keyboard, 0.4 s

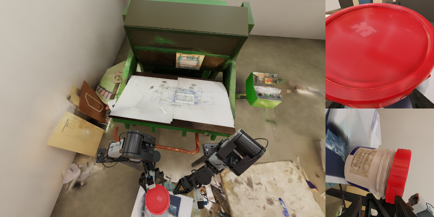R 60 815 -45, -79 36 -49, -38 -92 -7, 45. L -53 862 -35, 30 31 -90, -95 1 -31, 89. Camera 1021, -1 89 46, 100 1 0

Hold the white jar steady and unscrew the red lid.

R> d4 r7 s39 i3 e23 l4 L> d2 r1 s2 x1
